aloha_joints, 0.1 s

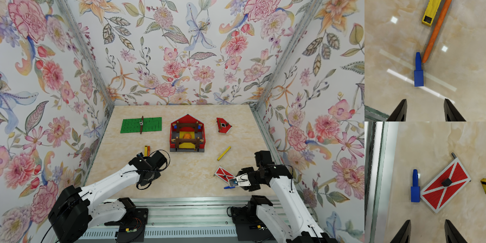R joints -4 47 33 -65 -20 -105, 140 -256 83, 20 34 -92, 95 18 27, 40. L joints -43 67 40 -55 -15 -71, 175 207 69, 28 10 -96, 49 -87 5, 42. Camera -130 47 872, 65 -2 -76, -1 -100 1
[-0.744, 1.164, 0.696, -0.964, -0.258, -1.233, 0.46, -0.076, 0.827, 0.583, -1.142, -0.355, -1.838, 0.43]

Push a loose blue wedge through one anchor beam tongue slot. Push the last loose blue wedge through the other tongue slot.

[-0.744, 1.177, 0.692, -0.989, -0.282, -1.239, 0.45, -0.131, 0.864, 0.602, -1.197, -0.393, -1.940, 0.45]
